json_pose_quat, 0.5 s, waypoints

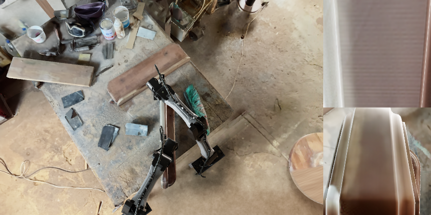R 477 -260 178, 28 -25 -93, -56 -83 5, 36. L 175 -59 181, 14 -13 -98, -55 -83 3, 38. Camera 98 10 1415, 24 -17 -96, -57 -82 0
{"right": {"position": [0.477, -0.260, 0.178], "rotation": [0.080, 0.940, -0.281, 0.174], "gripper": 0.036}, "left": {"position": [0.175, -0.059, 0.181], "rotation": [0.042, 0.953, -0.287, 0.085], "gripper": 0.038}}

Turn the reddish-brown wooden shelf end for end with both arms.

{"right": {"position": [0.456, -0.150, 0.217], "rotation": [0.013, 0.959, -0.132, 0.249], "gripper": 0.019}, "left": {"position": [0.104, -0.066, 0.221], "rotation": [0.070, 0.981, -0.117, 0.138], "gripper": 0.019}}
